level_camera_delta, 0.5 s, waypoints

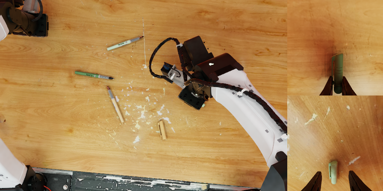R 145 717 138, 0 100 0, 56 0 83, 45. L -336 733 366, 2 94 35, 100 0 -8, 16. Camera 754, 0 98 18, 100 0 0

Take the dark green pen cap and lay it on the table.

R505500493498501499501 L500502495498500500484
